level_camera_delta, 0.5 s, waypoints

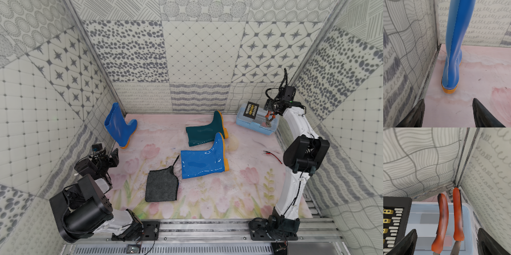R 521 594 650, 35 64 68, 90 -4 -43, 77. L -431 673 380, -10 27 96, 99 -1 10, 61. Camera 801, 1 77 63, 100 -1 0

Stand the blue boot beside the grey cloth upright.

R438477448499485470501 L500500500500500500501
